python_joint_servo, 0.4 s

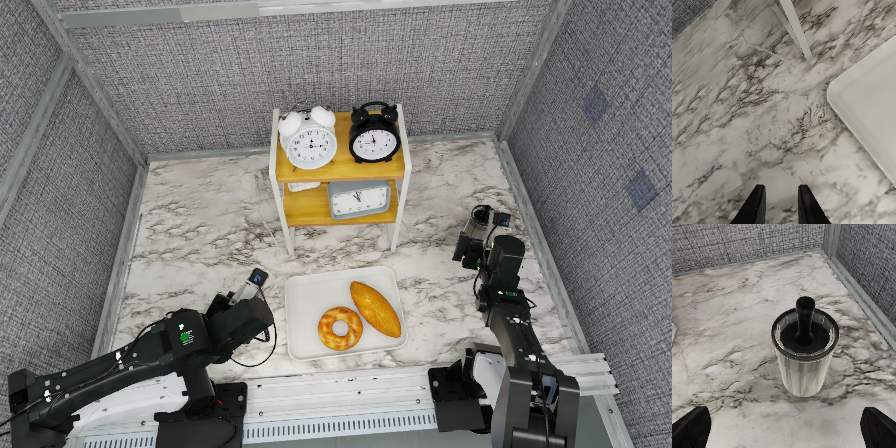R joints -14 52 16 9 -3 3, 300 -366 135, 88 -16 -46, -21 -97 -7, 91. L joints -67 45 41 -59 -40 -21, 167 186 176, 73 -6 -68, -42 -82 -38, 21. Camera -182 -6 997, 54 -2 -84, -6 -100 -2
right.servo_j([-0.240, 0.910, 0.282, 0.152, -0.061, 0.061])
right.gripper.move(0.091)
left.servo_j([-1.166, 0.794, 0.707, -1.027, -0.701, -0.371])
left.gripper.move(0.021)

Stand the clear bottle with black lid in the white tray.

right.servo_j([-0.258, 1.056, 0.250, 0.352, -0.008, 0.008])
right.gripper.move(0.092)
